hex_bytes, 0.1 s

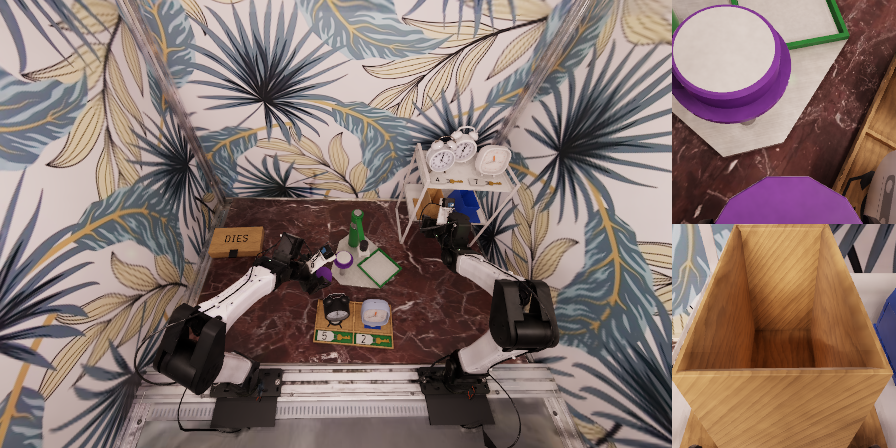R 380 704 590, 4 36 93, 100 1 -5, 72. L -25 763 382, 64 73 25, 44 -8 -90, 66. Camera 887, 2 79 62, 100 -3 0

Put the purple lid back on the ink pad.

7BB7FE70480D7E47E833D81B7D97748008008006DA
